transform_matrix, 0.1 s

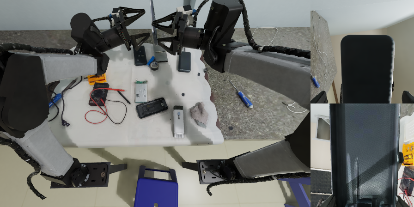R 419 -21 284, 33 94 -8, 16 -14 -98, 67. L 465 21 283, 31 -93 18, -15 14 98, 86. Camera 42 -6 552, 42 -1 -91, -2 -100 0
right matrix: 0.929 0.162 0.332 0.419 -0.312 -0.139 0.940 -0.021 0.198 -0.977 -0.078 0.284; gripper: 0.067
left matrix: 0.939 -0.150 0.311 0.465 0.331 0.137 -0.934 0.021 0.097 0.979 0.178 0.283; gripper: 0.086

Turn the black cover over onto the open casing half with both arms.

right gripper: 0.061
left matrix: 0.925 -0.163 0.342 0.479 0.363 0.123 -0.924 0.005 0.109 0.979 0.173 0.288; gripper: 0.085
